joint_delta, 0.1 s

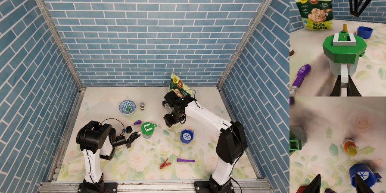R joints 32 106 90 -65 1 4, 329 -102 129, 15 9 -99, 46 -89 -1, 54. L joints -14 116 18 80 51 14, 288 96 50, 39 -90 -19, -92 -40 1, 10. Camera -112 71 916, 63 -2 -77, -2 -100 1

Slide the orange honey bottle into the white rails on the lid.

R469487404614527580497 L500500500499500500494
